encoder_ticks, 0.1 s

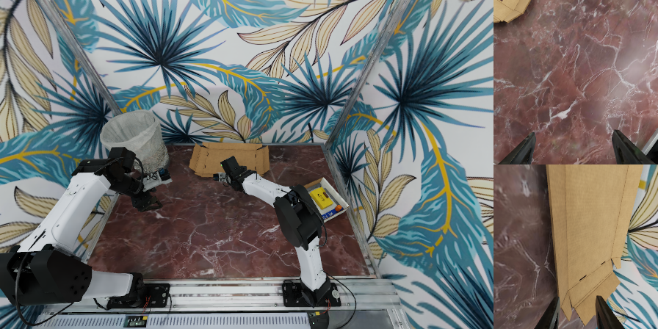R joints 37 120 89 -20 27 -61, 470 -44 83, 71 -2 -71, 71 -2 71, 35. L joints 3 84 80 -75 18 60, 290 267 183, 17 -29 -94, -86 -51 0, 75. Camera -38 -64 798, 62 -1 -78, -1 -100 1
2469,3416,3058,1824,2354,1352,35,2079,3008,2962,1193,2249,2730,75

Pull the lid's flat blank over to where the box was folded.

2470,3422,3044,1876,2374,1342,35,2079,3008,2962,1193,2249,2730,75
